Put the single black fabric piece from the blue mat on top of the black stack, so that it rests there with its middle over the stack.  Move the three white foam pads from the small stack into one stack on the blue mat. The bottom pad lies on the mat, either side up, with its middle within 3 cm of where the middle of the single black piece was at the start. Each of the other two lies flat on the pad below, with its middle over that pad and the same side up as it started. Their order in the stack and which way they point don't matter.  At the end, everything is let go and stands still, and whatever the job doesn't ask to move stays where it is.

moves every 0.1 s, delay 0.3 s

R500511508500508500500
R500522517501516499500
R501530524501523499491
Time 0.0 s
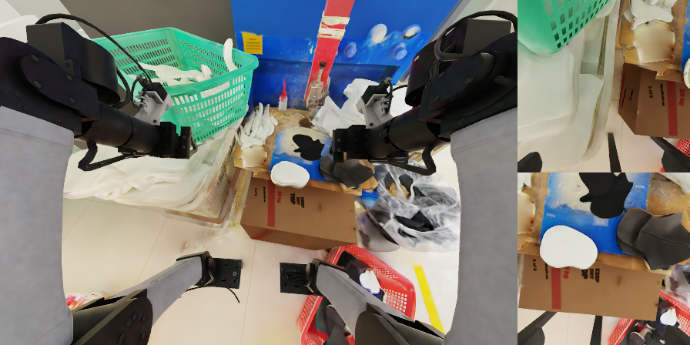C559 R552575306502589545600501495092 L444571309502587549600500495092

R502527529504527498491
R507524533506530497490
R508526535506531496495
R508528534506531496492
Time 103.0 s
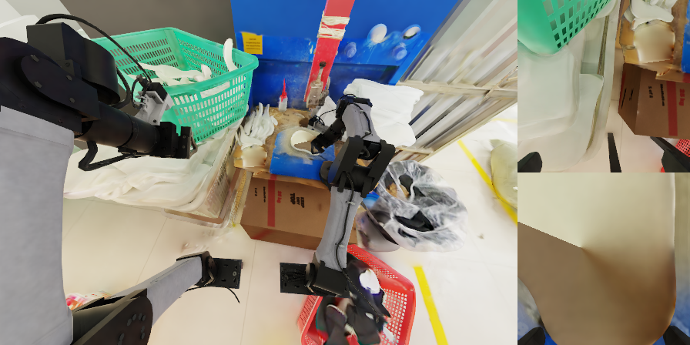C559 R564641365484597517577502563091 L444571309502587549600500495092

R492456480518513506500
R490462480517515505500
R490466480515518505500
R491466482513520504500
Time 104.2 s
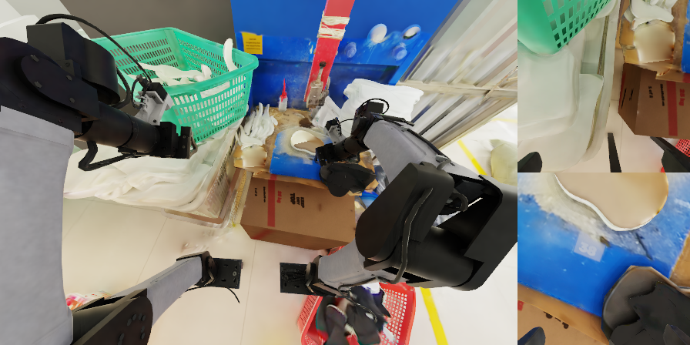C559 R560619334492592538598501520091 L444571309502587549600500495092

R492473466503527500500
R494484472501520501500
R497494480499513501500
R499503487497507501500
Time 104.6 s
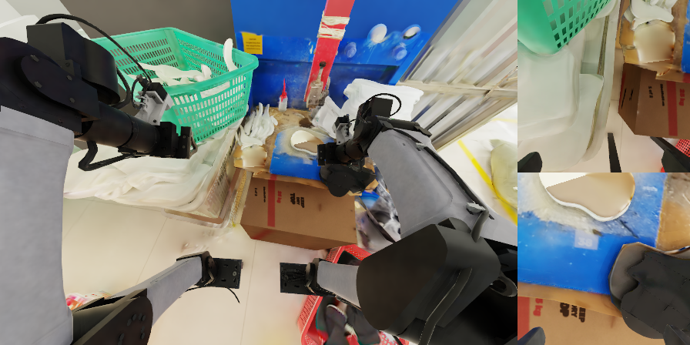C559 R558608326503589545600499495091 L444571309502587549600500495092

R498506490497504500500
R498505492497502500500
R497505493
R497502494
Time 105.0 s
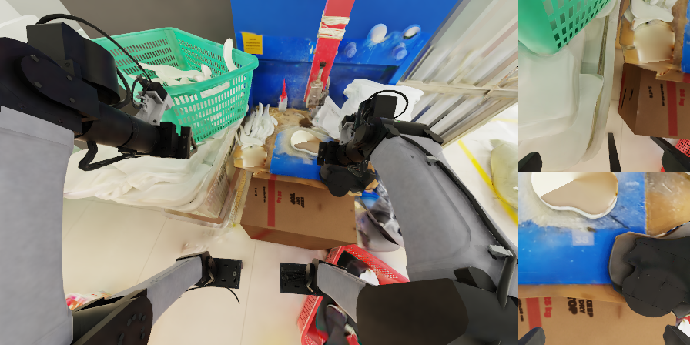C559 R557604322508588546598500483091 L444571309502587549600500495092

R497500496
R499498498
R500497499
hold
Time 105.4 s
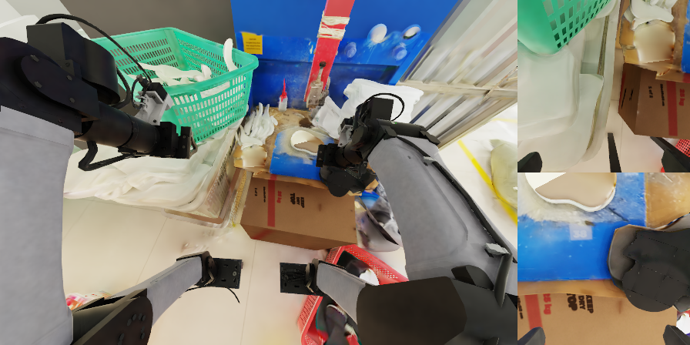C559 R557606321508590543598500481091 L444571309502587549600500495092

hold
hold
hold
hold
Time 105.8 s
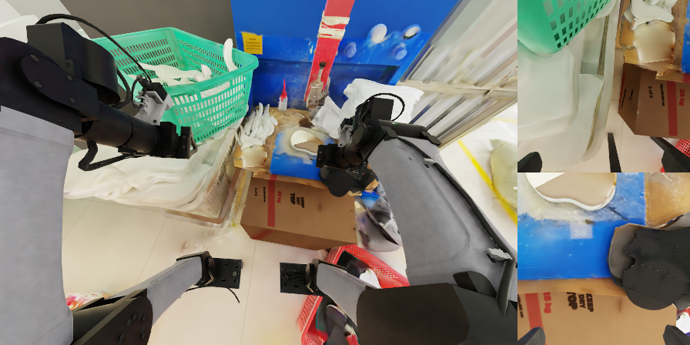C559 R557606320508590544598500481091 L444571309502587549600500495092

R510506493498495500486
R519511486497490500486
R526516479495486500476
R527516477495482501484
R523515479495479502476
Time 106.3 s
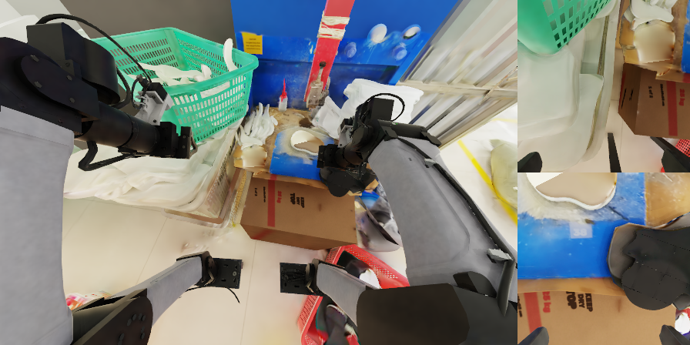C559 R558606320509590543598499482082 L444571309502587549600500495092

R521517480495477502484
R520521481494477503476
R520526482493478504484
R520531484493479505483
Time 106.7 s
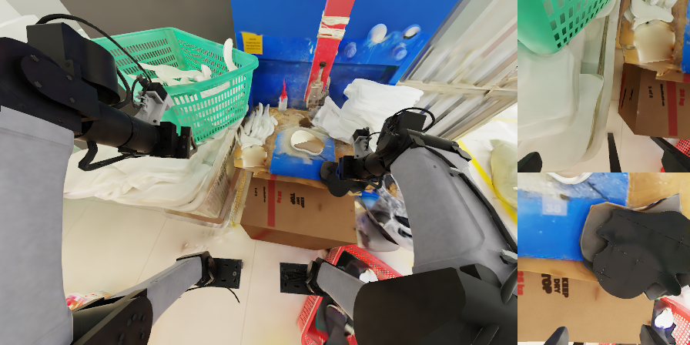C559 R569610312506592539600496492052 L444571309502587549600500495092

R520531486494480505491
R521531490495481504489
R522531493497482504493
R521529496498484504490
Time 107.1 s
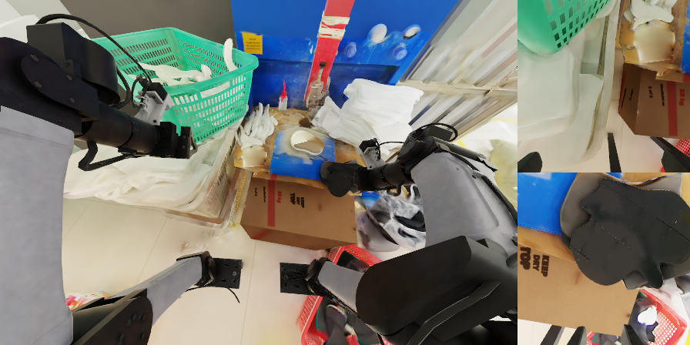C559 R579616305501595533600496508027 L444571309502587549600500495092

R520525499500487503493
R518520503501489502500
R513512507503491502500
R514510508503493502500
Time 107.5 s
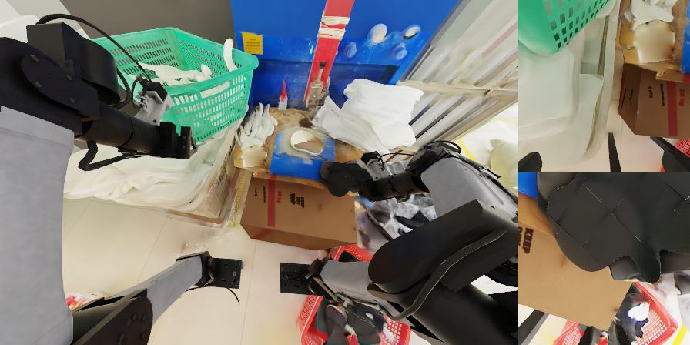C559 R586625300495597525598499521014 L444571309502587549600500495092

R515508509504494501500
R516508509504495501500
R515507509504496501500
R514507509504496501500
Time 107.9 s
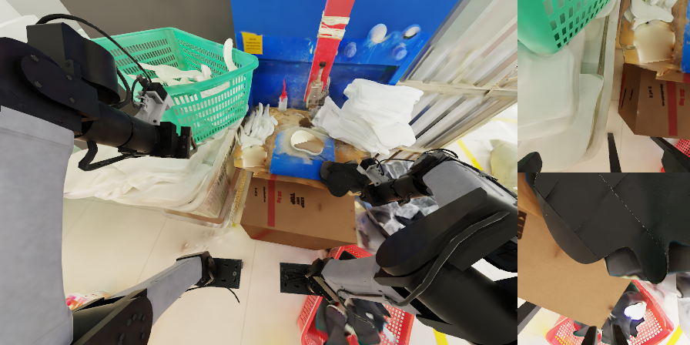C559 R588630298493597522596501528012 L444571309502587549600500495092

R514506509504496501500
R514507509504496501500
R513506509504497502500
R511505509504498502500
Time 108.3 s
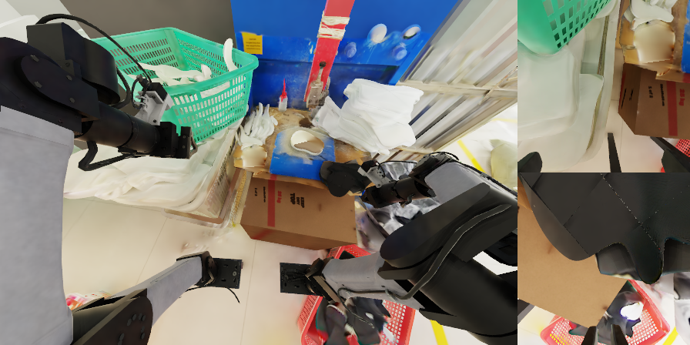C559 R591632298492597521595501530012 L444571309502587549600500495092

R509503509504498502500
R508502510504498502500
R508501510504499502500
R507502509504499502500
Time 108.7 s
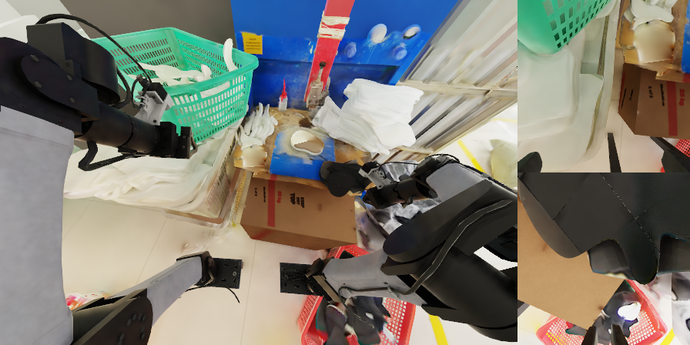C559 R592633298492598521595501532012 L444571309502587549600500495092

R506502509504499502500
R505502507503499502500
R503500506503499501500
R501499504
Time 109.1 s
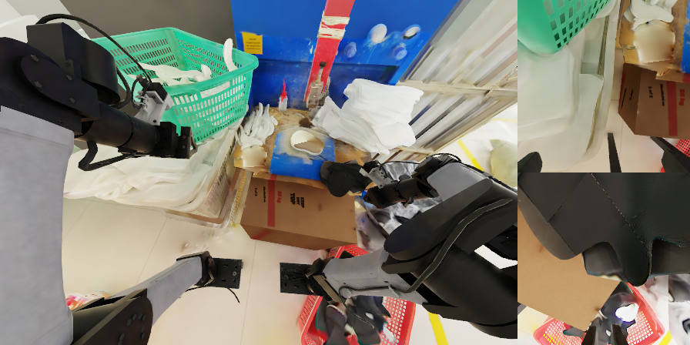C559 R593634299492597522594501533012 L444571309502587549600500495092

hold
hold
hold
hold
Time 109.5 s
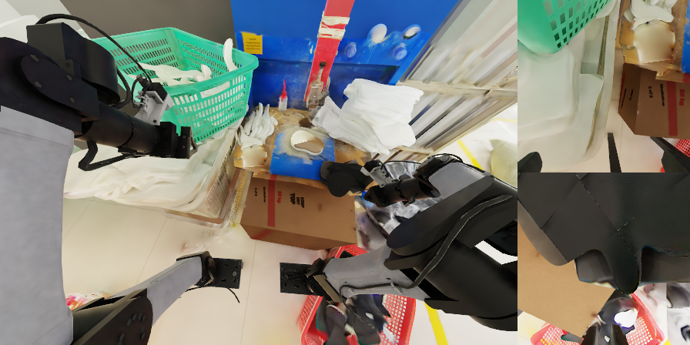C559 R594634300490597524594501534012 L444571309502587549600500495092

hold
R497511500500501500495
R494522501500501500495
R491530502
R487534501
R488529503
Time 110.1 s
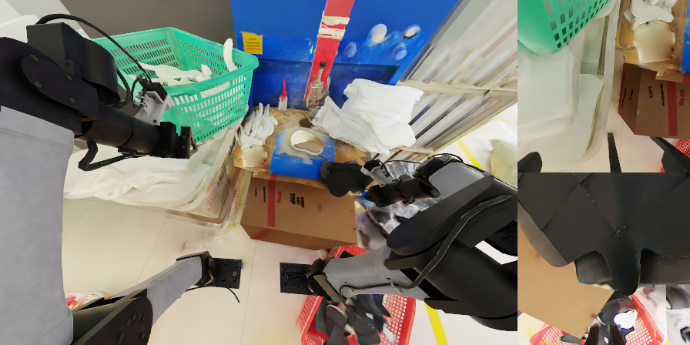C559 R595634301491596525594500534006 L444571309502587549600500495092

R488523507
R487516509
R486512508
R484510507497501502500
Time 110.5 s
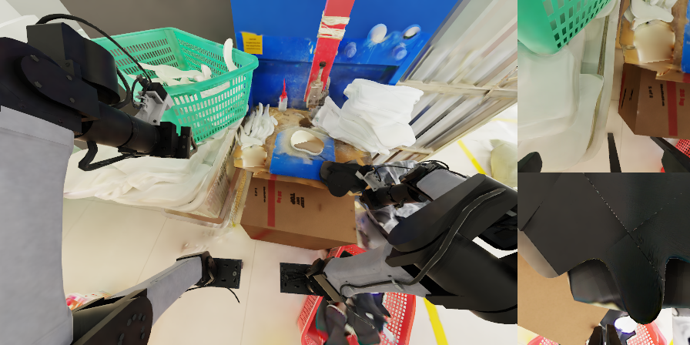C559 R594641301491596525594500534004 L444571309502587549600500495092

R483510506497501502500
R483510505497501502500
R485510505497501502500
R487510504497501502500
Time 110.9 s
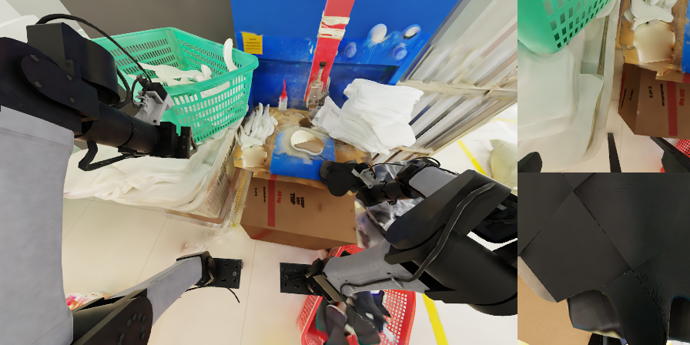C559 R592643305492596527594498534004 L444571309502587549600500495092

R487510504497501502500
R487509505497501501500
R487508506497501501500
R490507504
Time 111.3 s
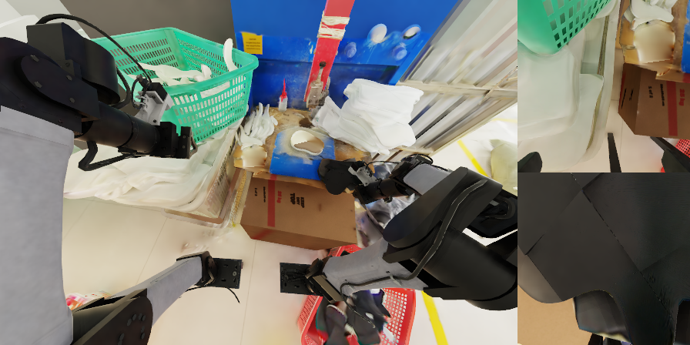C559 R589643307491596526594500534004 L444571309502587549600500495092

R493507501497501500500
R495507500
R496506500
R496506500
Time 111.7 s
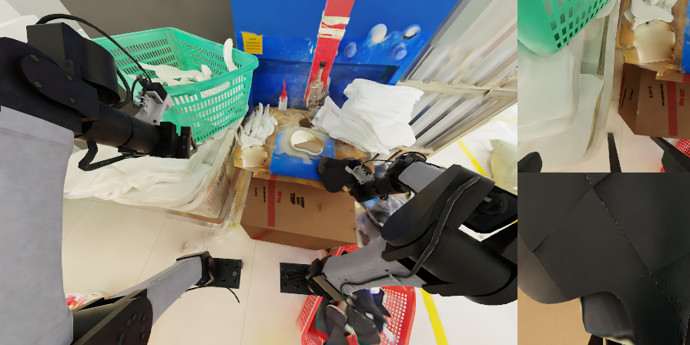C559 R587643308490596526594501534004 L444571309502587549600500495092

R496507500
R496506500
R497505499
R498504498
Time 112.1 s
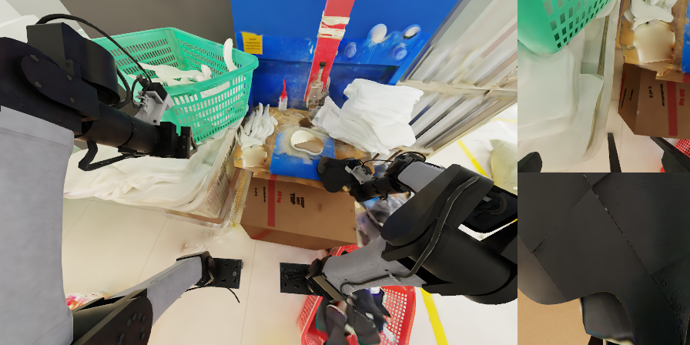C559 R587644308490596525594501534004 L444571309502587549600500495092

R499503498
R499503497
R499502498
R499501498
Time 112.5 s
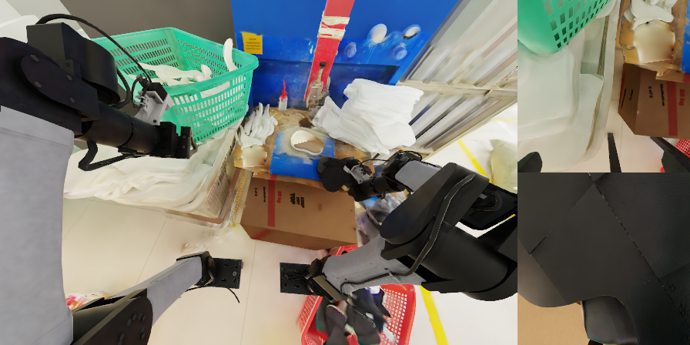C559 R586644309491597524594501533004 L444571309502587549600500495092

R499500498
hold
hold
hold
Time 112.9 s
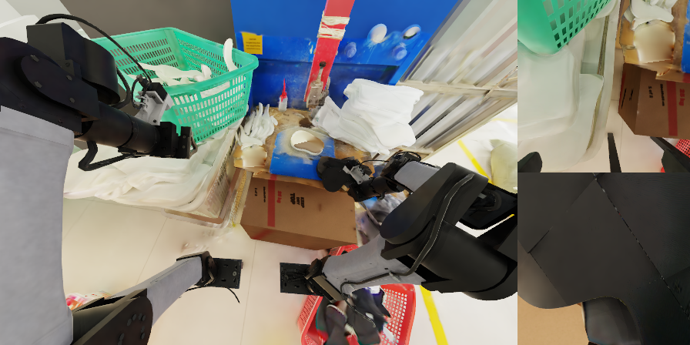C559 R586645309491597524594501533004 L444571309502587549600500495092

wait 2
R502493493
R504486487
R505475485500501500500
R504464484
R497457490501504499500
R492455499502507499500
R482460507502513499500
R474467512501518499500
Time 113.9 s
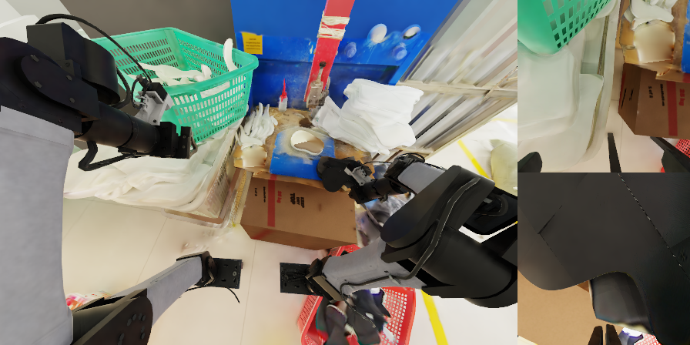C559 R586643306490597523594503533004 L444571309502587549600500495092

R468472515501521499500
R467476514500524500500
R469482512500526500500
R471486513500528500500
